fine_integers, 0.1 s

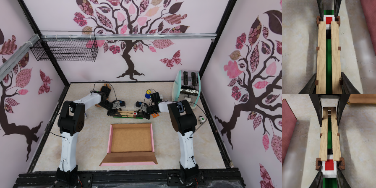R 403 -48 26, 7 83 -55, 100 -7 1, 23. L 414 76 28, -5 -64 -77, -100 8 0, 39. Camera -143 -54 879, 65 -2 -76, -3 -100 0
40313,-4792,2552,-16947,-15816,-9162,2338,41386,7565,2796,17381,-18738,6317,3864

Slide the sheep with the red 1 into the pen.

39573,-3995,1856,-16874,-15731,-8713,1018,41461,6380,3462,16919,-18688,6755,2003
